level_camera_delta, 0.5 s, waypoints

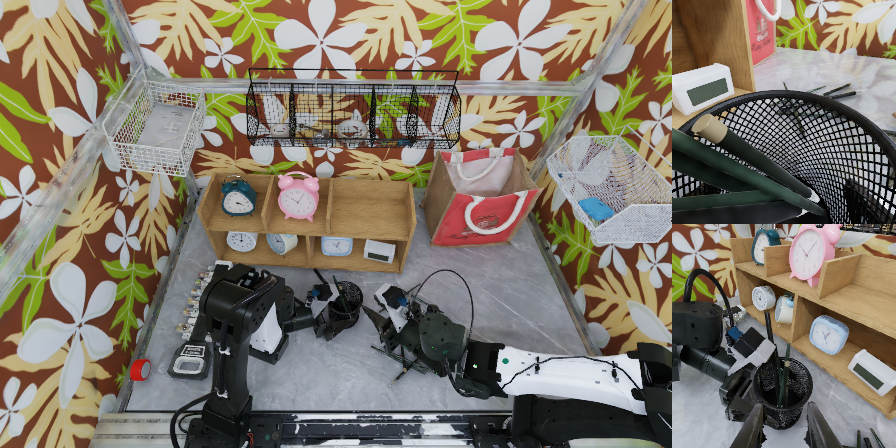R 86 684 340, -64 26 72, 73 -6 68, 30. L 30 825 406, 92 19 35, 35 -1 -93, 83. Camera 872, 1 77 64, 100 -1 0

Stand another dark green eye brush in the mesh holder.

R596547418455476440501 L500500500500500500494
